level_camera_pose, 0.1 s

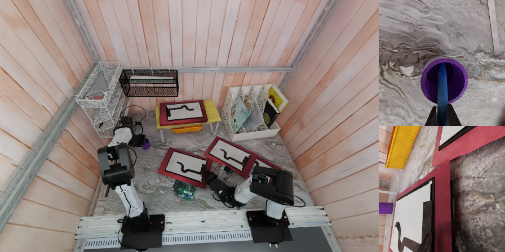R 124 874 346, -34 46 82, 58 79 -20, 26. L -281 821 513, 13 94 31, 99 -13 -2, 11. Camera 896, 1 78 63, 100 -2 0
R531719337466546582558579480026 L430705378513594531599487498011

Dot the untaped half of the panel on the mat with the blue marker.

L429705378513594532599487498000
